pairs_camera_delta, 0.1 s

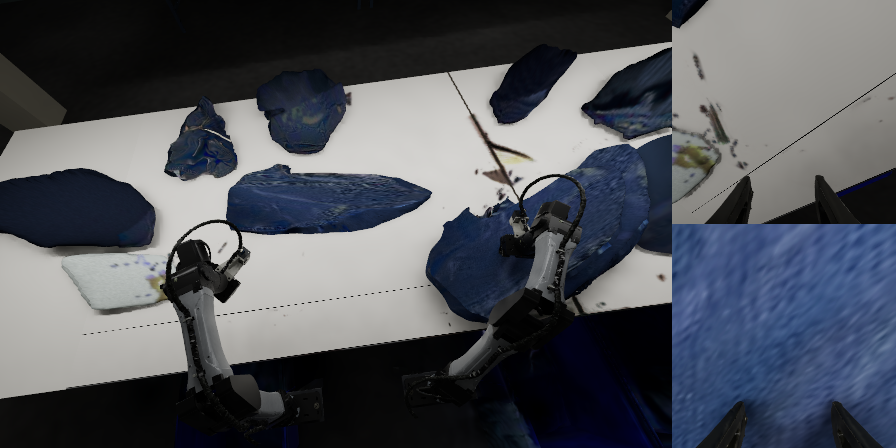R 571 91 858, 17 32 93, 98 5 -20, 59. L -323 177 790, -6 24 97, 80 59 -10, 46. Camera 967, -6 -45 -89

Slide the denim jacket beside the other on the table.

R: position x=+2 y=-1 z=+3 rotation rx=+0.5 ry=+0.0 rz=+0.0 grip=-6 | L: position x=+0 y=+0 z=+0 grip=+1
